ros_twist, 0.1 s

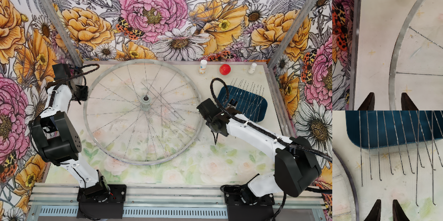R 289 -207 115, 46 -32 -83, -57 -82 0, 17. L 421 446 139, 49 11 -87, 1 -99 -11, 36. Camera -124 29 928, 51 1 -86, 2 -100 -1

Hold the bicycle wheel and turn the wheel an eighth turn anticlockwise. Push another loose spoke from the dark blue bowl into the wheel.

right_twist: {linear: {x: -0.035, y: -0.141, z: -0.038}, angular: {x: -0.03, y: 0.00, z: -0.24}}
right_gripper: {position: 0.017}
left_twist: {linear: {x: 0.104, y: -0.004, z: 0.008}, angular: {x: 0.03, y: 0.06, z: -0.34}}
left_gripper: {position: 0.037}
